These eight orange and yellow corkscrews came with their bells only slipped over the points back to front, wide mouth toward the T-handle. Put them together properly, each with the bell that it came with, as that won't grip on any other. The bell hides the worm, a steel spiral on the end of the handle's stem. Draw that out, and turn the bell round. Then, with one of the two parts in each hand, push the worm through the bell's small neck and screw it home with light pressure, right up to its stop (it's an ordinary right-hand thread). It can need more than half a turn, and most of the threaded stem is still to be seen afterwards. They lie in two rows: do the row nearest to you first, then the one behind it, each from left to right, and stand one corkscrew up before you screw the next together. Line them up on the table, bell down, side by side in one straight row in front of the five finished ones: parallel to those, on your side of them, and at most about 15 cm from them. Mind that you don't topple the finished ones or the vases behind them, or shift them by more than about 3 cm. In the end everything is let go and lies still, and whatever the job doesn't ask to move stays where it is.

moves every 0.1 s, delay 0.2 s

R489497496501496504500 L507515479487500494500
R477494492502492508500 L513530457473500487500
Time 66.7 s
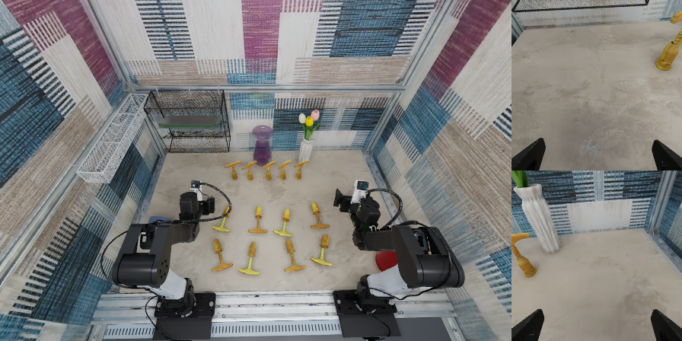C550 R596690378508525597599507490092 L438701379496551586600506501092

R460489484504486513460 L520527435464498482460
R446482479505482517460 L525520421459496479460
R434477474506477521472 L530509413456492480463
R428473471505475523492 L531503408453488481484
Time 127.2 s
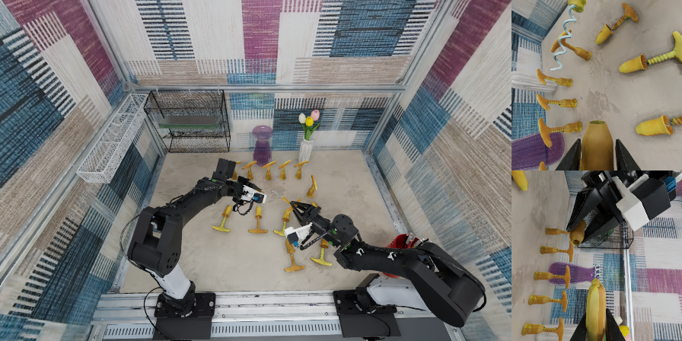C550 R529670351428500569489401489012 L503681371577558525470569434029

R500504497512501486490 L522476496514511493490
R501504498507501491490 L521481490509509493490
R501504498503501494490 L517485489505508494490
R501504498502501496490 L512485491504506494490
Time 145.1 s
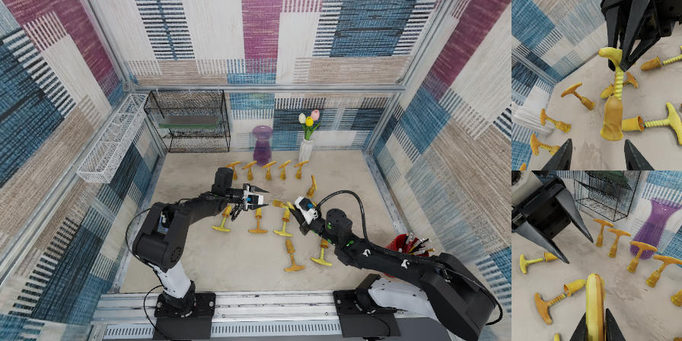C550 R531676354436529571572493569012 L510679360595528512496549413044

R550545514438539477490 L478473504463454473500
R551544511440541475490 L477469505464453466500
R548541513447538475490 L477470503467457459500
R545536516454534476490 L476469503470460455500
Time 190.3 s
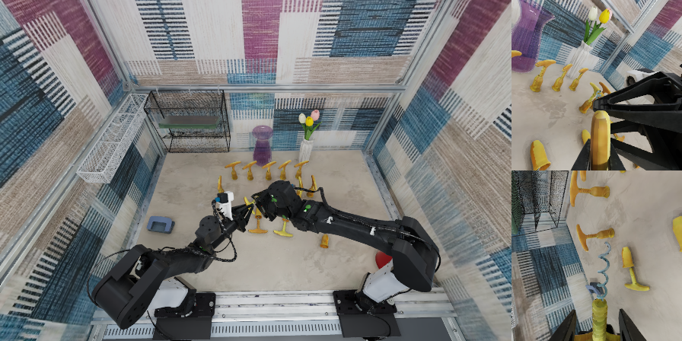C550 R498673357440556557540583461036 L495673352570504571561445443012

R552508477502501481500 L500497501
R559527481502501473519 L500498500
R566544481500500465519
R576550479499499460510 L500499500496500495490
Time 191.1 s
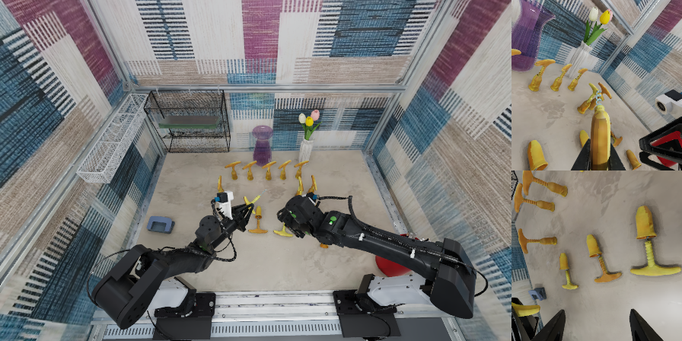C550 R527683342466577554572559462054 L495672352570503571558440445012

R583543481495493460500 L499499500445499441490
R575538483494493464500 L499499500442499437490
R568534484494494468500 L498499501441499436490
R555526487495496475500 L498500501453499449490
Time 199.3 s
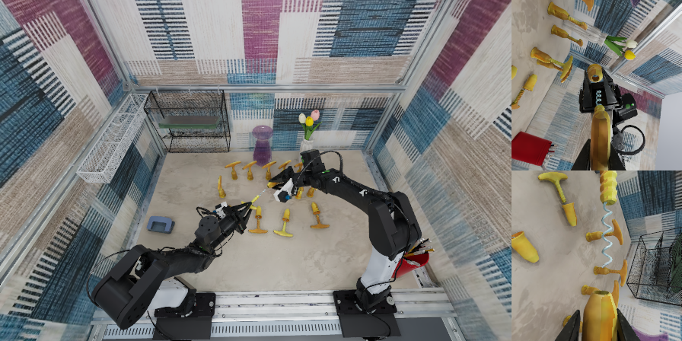C550 R513677377415549518462418543029 L495672353570502571470410531012

R493490492501496503490
R494490493501496503490
R496490495501497503490
R498491498502499502490
R499492499
R499494500
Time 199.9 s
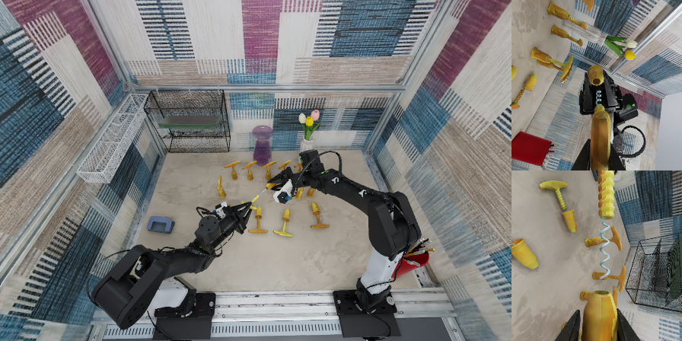C550 R512676375413547515462418542029 L495672353570502571470410531012

hold
R500502501
R501503501
R501503501
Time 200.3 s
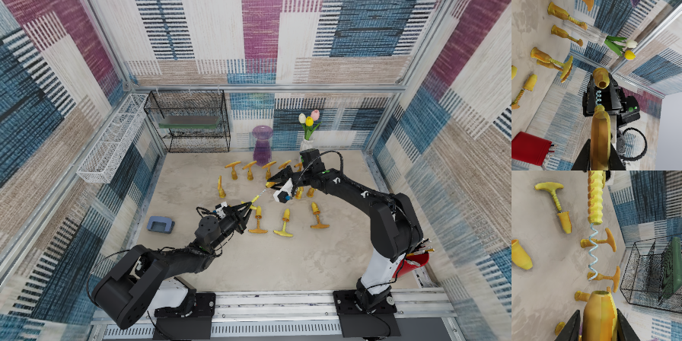C550 R511674375413546516463416540029 L495672353570502571470410531012

R501503500
R500503500
R501503500
R500503501
R500502501
R500502501
R500502501
R500502501
R500502501
R500502501
R501502499
R502502497499500500490
R501501495
R500499495500499500490
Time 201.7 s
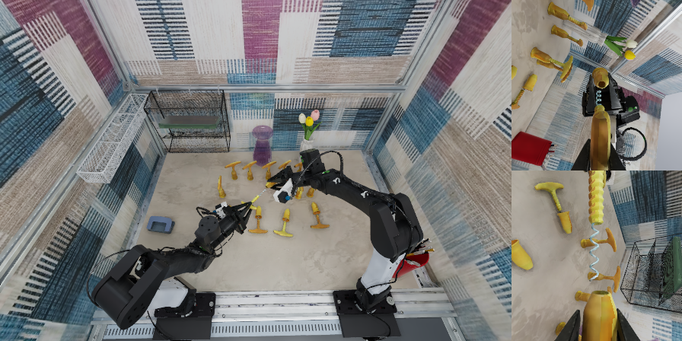C550 R511674375413546516463416541029 L495672353570502571470410531012

R500496496
R499495497
R500495498
R500495498
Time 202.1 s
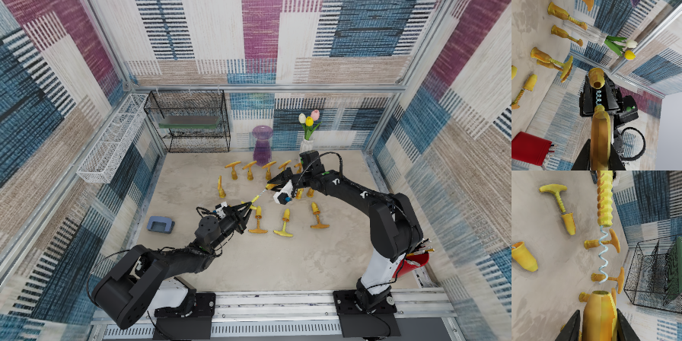C550 R511675374413547515463417542029 L495672353570502571470410531012

R500495498
R500495498
R500495498
R500496498
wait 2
R500502499
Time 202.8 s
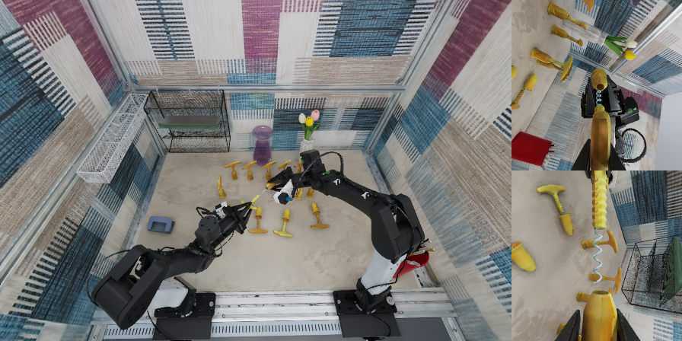C550 R511674374413546516463416541029 L495672353570502571470410531012

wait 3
R498501497499499500490
R496501495499498500490
R494501495
R494500494500498500490
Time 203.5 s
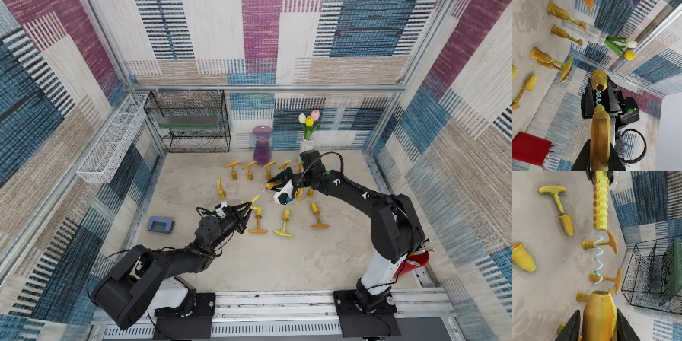C550 R511674373413546515463417540029 L495672353570502571470410531012

R493500494500498501490
R494500495500498501490
R494499495500498501490
R494498496500498501490
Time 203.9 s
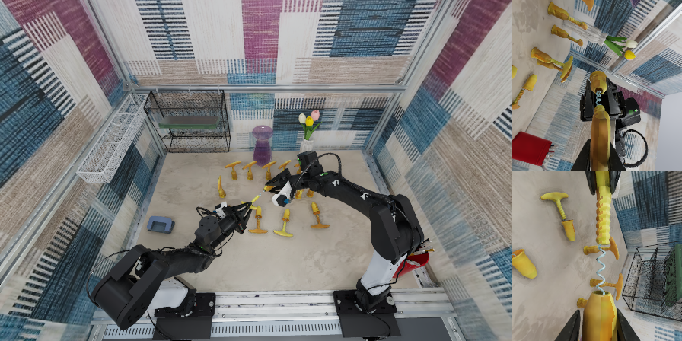C550 R509675371412547512461417540029 L495673353570502571471410532012

R494498496
R493498495500498501490
R493497495500497501490
R494498495
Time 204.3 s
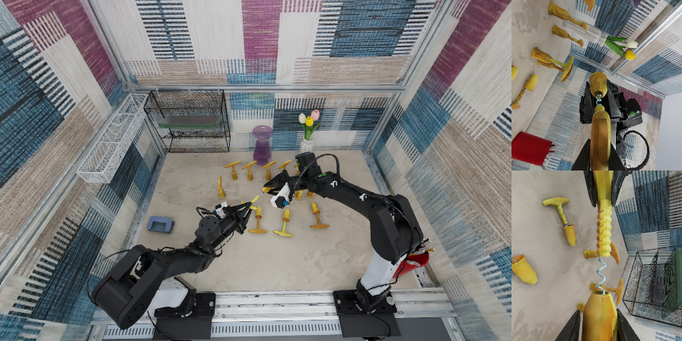C550 R507675369412547511461417539029 L495673353570502571471410532012

R494498495
R493498495500498501490
R493498495
R494498495500498501490
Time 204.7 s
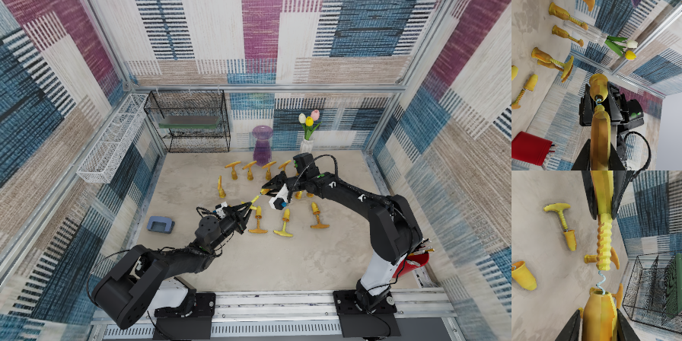C550 R505675367412547509460417538029 L495673353570502571471410532012

R494498496500498501490
R493498495
R492498493500497501490
R491498492500497500490 L500498500
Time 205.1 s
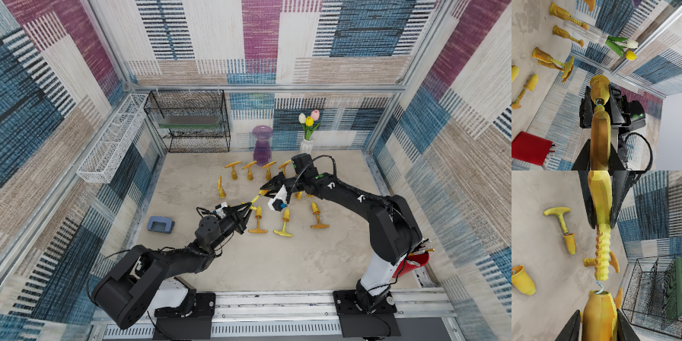C550 R504674366412546508459417537029 L495673352570503571471410532012

R494499494 L500498500
R493499493500497500490 L500498500
R491499491500497500490 L500498500
R490499490500496500490 L500498500
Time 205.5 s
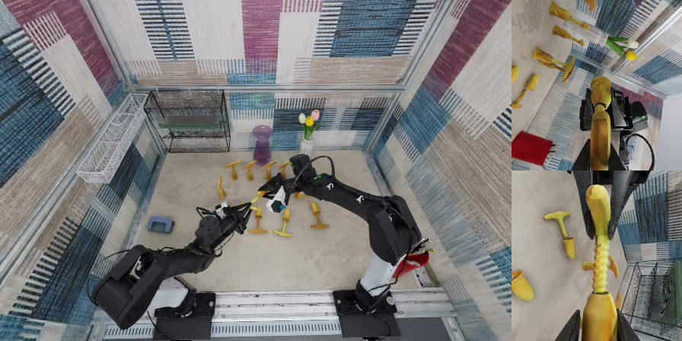C550 R502674365412546506459416537029 L495673352570503571471410532012

R500500500500500500490 L500497501
L500497501
L500497501
L501497500
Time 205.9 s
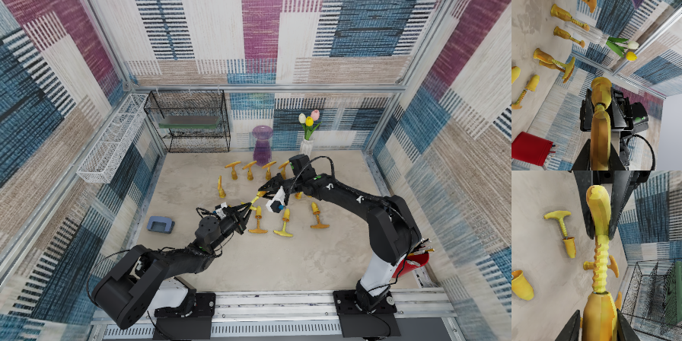C550 R502675365412547507459417536029 L494673352570503572471410532012

R496500496 L501497500504501504490
R493500492500498500490 L501498500508501507490
R492500490500497500490 L500498501517500518490
R490501488499496500490 L501500501525500527490
R490502488499496500490 L501501501531500534490
R490502488499496500490 L501501501534501537490
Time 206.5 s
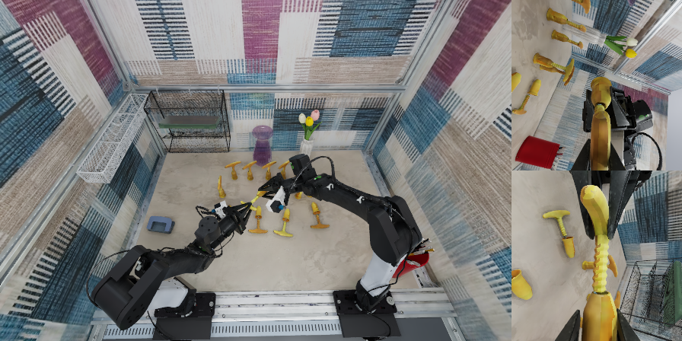C550 R502674365412546507459416535029 L494673352570503572482404521012

R491503488498496500490 L500502501536501539490
R492503489498497499490 L500502501537501540490
R493504490498497499490 L500503501537500540490
R494504490498497499490 L500502501538500540490
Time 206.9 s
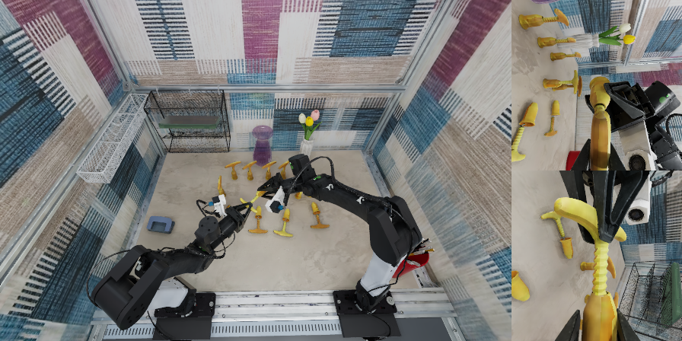C550 R501674365411546507459416534029 L494673353569503572517402488012

R495504491498497499490 L499501501538500540490
R496503492498497500490 L500501502538501541490
R496503492498497500490 L500500502538501541490
R496503492497497500490 L500500502538501541490
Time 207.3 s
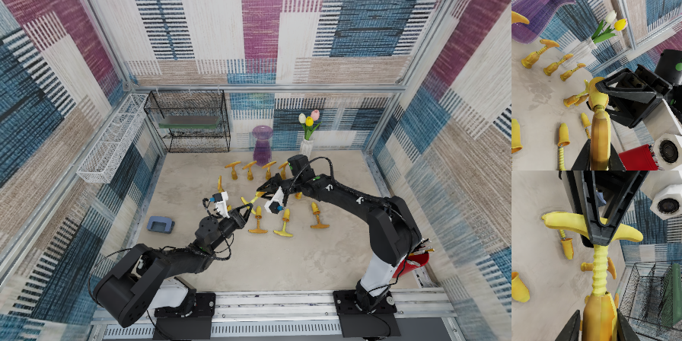C550 R501674364412547507458416534029 L494674353569504572550425457012

R496503492497497500490 L500499502539501541490
R496503492497497500490 L500499502539501541490
R497503493497497500490 L500499502539502542490
R497503492497497500490 L500498502540502542490
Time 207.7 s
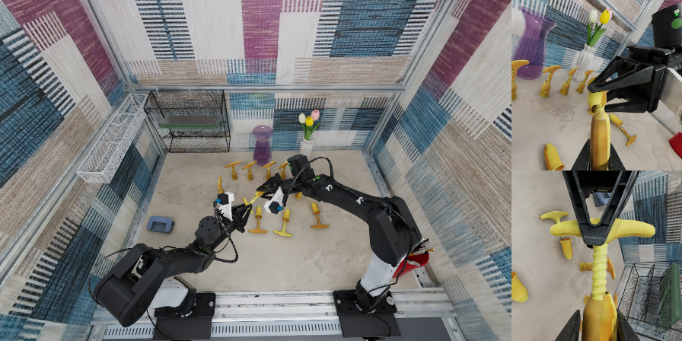C550 R501674364412546508459415533029 L494674353568504573570466437012

R497503492497497500490 L501497501540502542490
R498504492497497500490 L502497501540503542490
R500500500500500500490 L500500500500500500490
R500500500500500500490 L500500500500500500490
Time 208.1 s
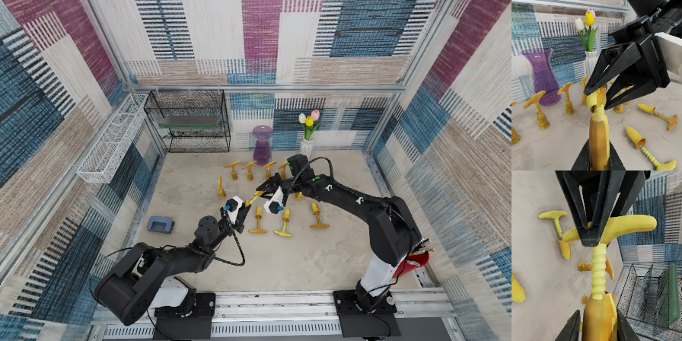C550 R500673365411545508460414531029 L493674354567503574574506433012

R501503499 L501502500497500498490
R501502500
R501502500
R496494499495498507490 L501501499500501500508
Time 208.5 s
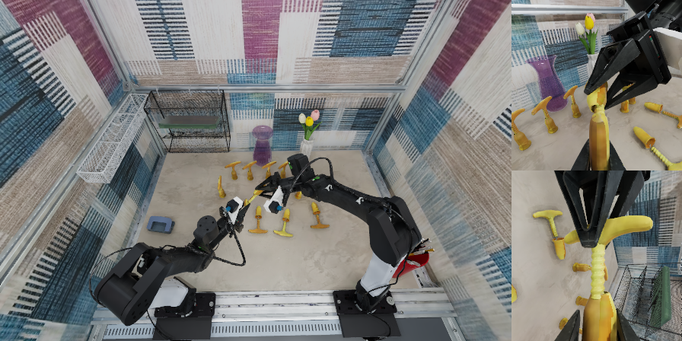C550 R499672365410543508461413529029 L492673354566502575574511434012

R492485497491496514490
R493490498482494523490
R494496499474491530490 L501503499
R496514498471492526490 L502506499498501501500
R499525498473493519490 L502506499498501502500
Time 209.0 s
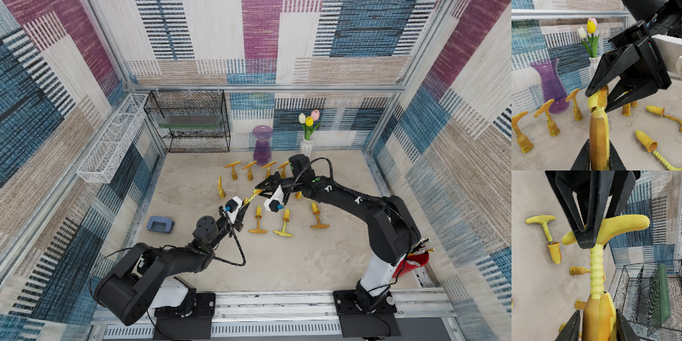C550 R499673365405532503472412539029 L492672354566500576575512435013

R501516499483495511490 L502504499
R503507500490497507490 L502500500
R504500501494499504490 L502496500501501499490
R504500501496499503490 L502496500
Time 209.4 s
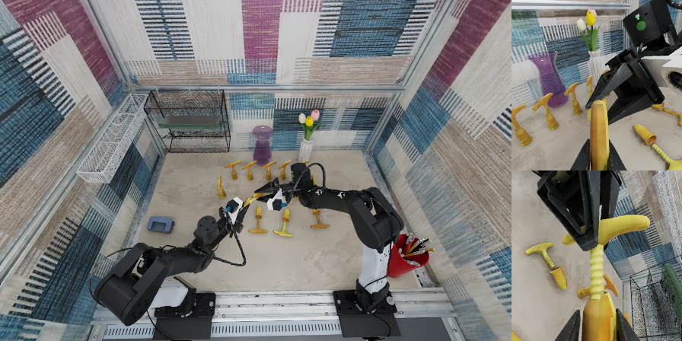C550 R498679365402518494482418555029 L491674354565504576575511435013

R504500501496499503490 L502497500
R504501501496499502490 L502497500
R504501501497499502490 L502498500
R504501501497499501517 L502498500
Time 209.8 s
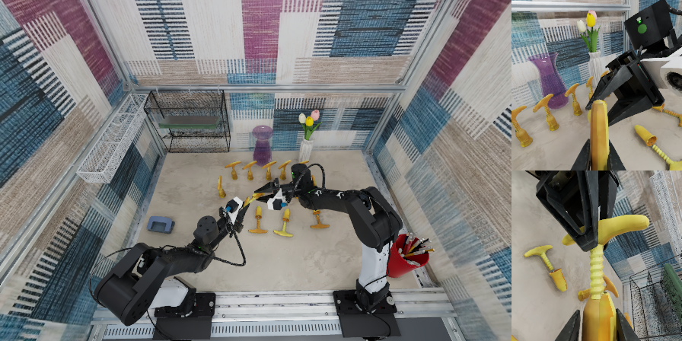C550 R498679365401516494483419556029 L492674354565503576575511435012

R504501501498499501517 L502498500
R503501502499500500515 L502498500
R502503510502505499500 L501502499
R502504513503507498500 L500503500
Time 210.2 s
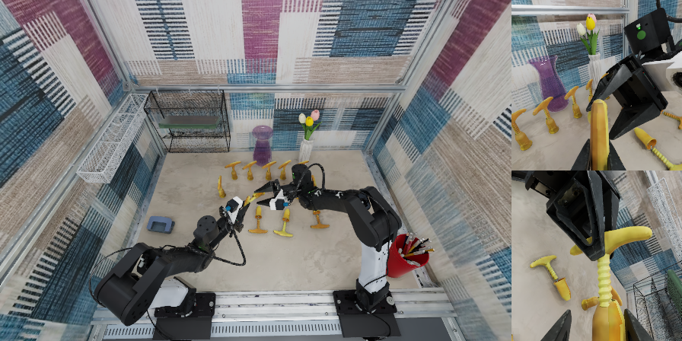C550 R498677361402512486482421558044 L492673354566502575574511434012

R502504513503507498500 L499503500
R521502516498510497500 L498516500493499503490
R539499517492513496500 L497529500487499505490
R543494514482520496500 L490541501474495509490
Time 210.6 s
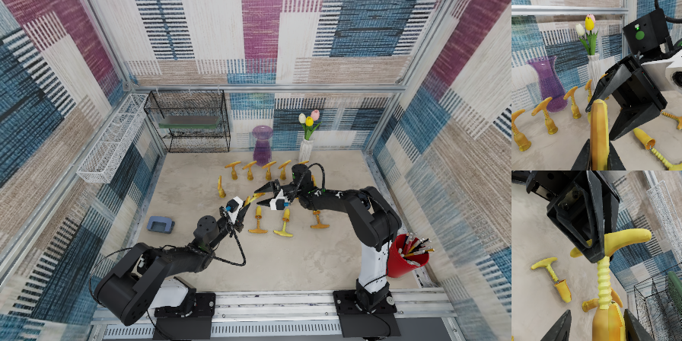C550 R498678362402513488482421559044 L492673354566503575574511434012

R536482510476525497500 L482547501464490510490
R525472503469530502500 L472543503454483512490
R522468501464535506500 L463548502445477514490
R527469501458540513500 L454551504438470517490
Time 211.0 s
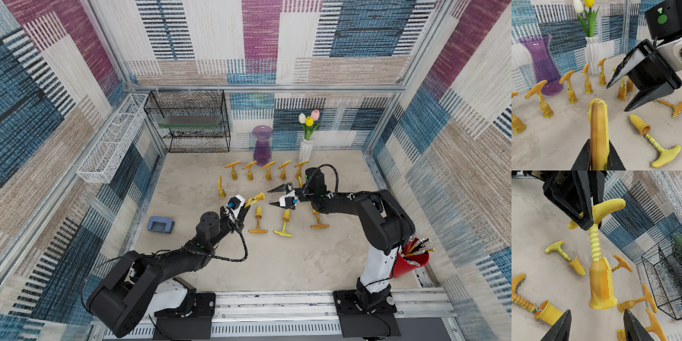C550 R512681364402519505493441580044 L492676355563521574576501435012

R530468502454544520500 L448553501433466520490
R531466500455544528500 L447552500433465522490
R532465499456544535500 L446549499434464524490
R531464499461541540500 L450547506443468524490
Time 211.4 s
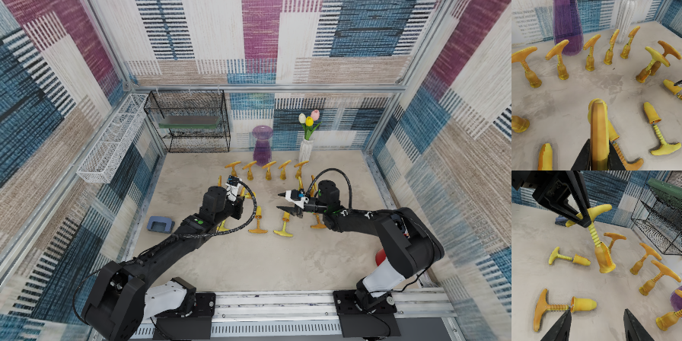C550 R521680359408520535532486594044 L484678366540562568591485460012

R530464499466538542500 L455543511451472523490
R526466500474531540500 L462541522463480518490
R523468499481526536500 L468537533473485513490
R516471500490518527500 L474533528482490509490
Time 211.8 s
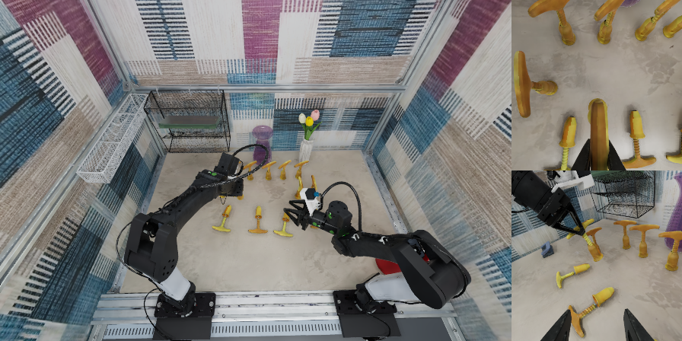C550 R529679354421513559560536572044 L477685381512590542599491491012

R510474500497512519500 L479530522488493507490
R506473503502508513500 L483528505490496506490
R504474503505506509500 L486526497492497505490
R503475503507504507500 L486525490492497505490
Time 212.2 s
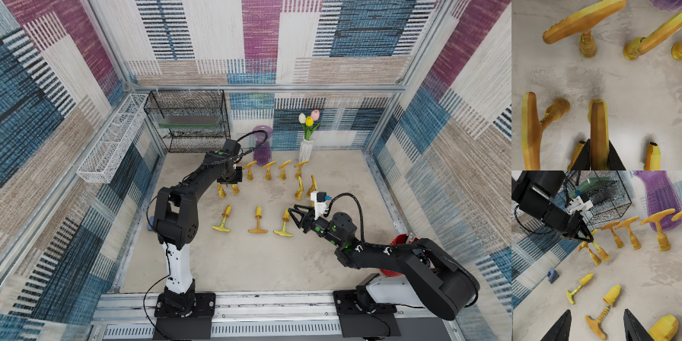C550 R532679352427510568560556556044 L474692394506593535600494499012

R503475502508503506500 L486524488492497505490
R503476502508503505500 L486524487491498505490
R503478502508503505500 L485524486491498506490
R502480502507502504500 L485522486491498505490
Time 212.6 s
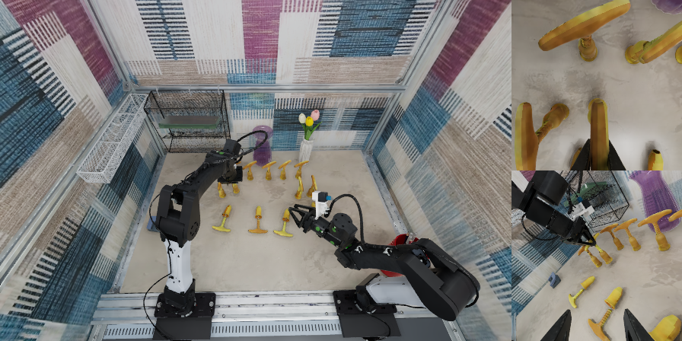C550 R533677353428508569560558555044 L474693394506593535600494499012

R501487501505501502500 L485521486491497505490
R500493500 L485521486491497505490
R500497500 L486521486491498505490
L487519486492498505490
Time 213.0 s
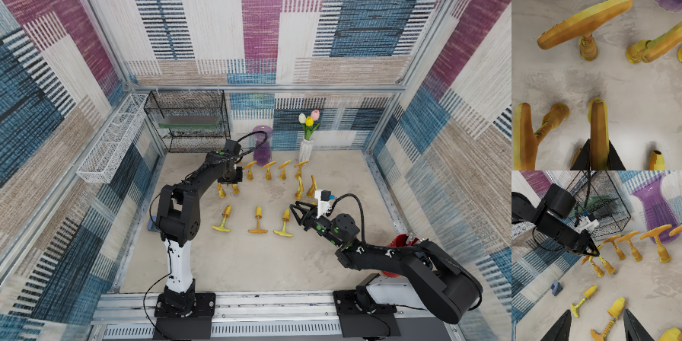C550 R533673353429502571559557557044 L474694394505594535600494499012

L491513489494499504490
L496505493496499502490
L496503494497499502490
L496503494497500502490
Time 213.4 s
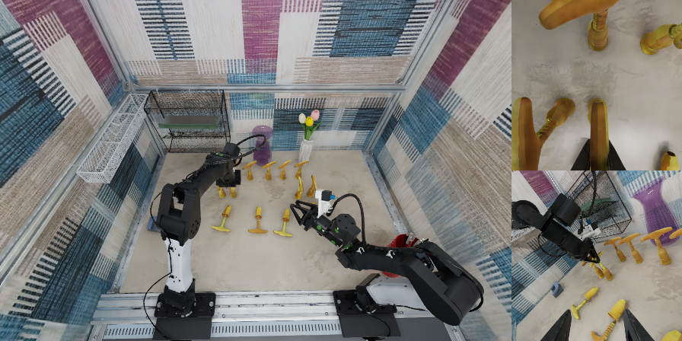C550 R533672353430501571559557558044 L471698392502595530600497501012

L497503495497500502490
L497503495
L497503495
L497503496
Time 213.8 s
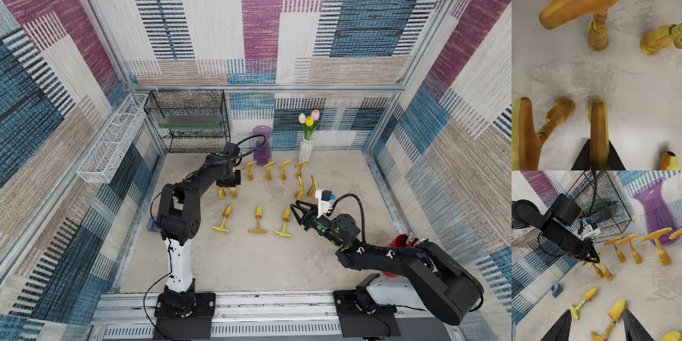C550 R533672353430501571559556558044 L471698392502595530600497501012

L498503496
L499503497
L500503498
L500503498
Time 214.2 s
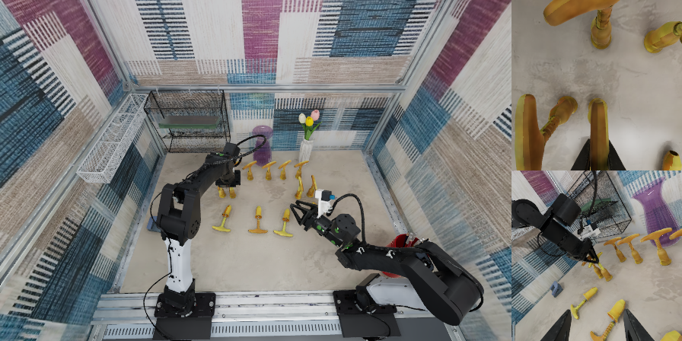C550 R533672353430501571559556558044 L471698392501596529600499501012

L501502499
L501502499
L501502499
L501502499
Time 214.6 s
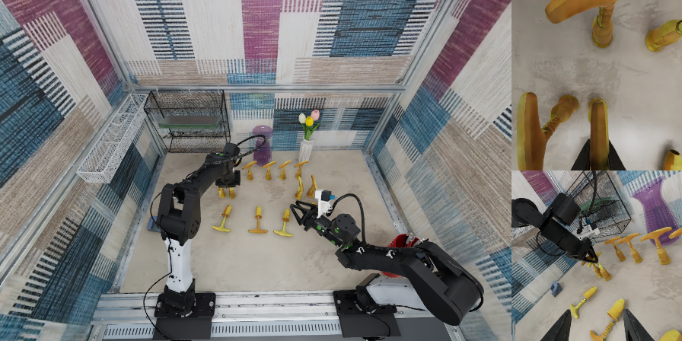C550 R533672353430501571559556558044 L470698392500596529600499501012

L501502499
L501502499
L501502499500500499527
L501502499500500499527
L501501501501500499521
L504491509505500498500
L505485513508500497500
L505485513508500497500
